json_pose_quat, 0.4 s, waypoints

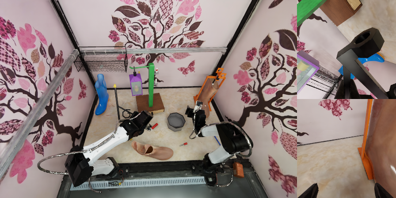R 402 -300 130, 94 -19 -27, -21 -98 -5, 80. L 289 162 232, 82 21 -53, -54 59 -61, 8. Camera -137 84 911, 64 -3 -77, -4 -100 0
{"right": {"position": [0.402, -0.300, 0.130], "rotation": [0.043, 0.790, -0.101, 0.604], "gripper": 0.080}, "left": {"position": [0.289, 0.162, 0.232], "rotation": [0.469, -0.436, 0.757, -0.130], "gripper": 0.008}}

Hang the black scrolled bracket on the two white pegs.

{"right": {"position": [0.428, -0.205, 0.187], "rotation": [-0.007, 0.855, -0.079, 0.513], "gripper": 0.053}, "left": {"position": [0.299, 0.135, 0.250], "rotation": [0.506, -0.432, 0.728, -0.163], "gripper": 0.000}}
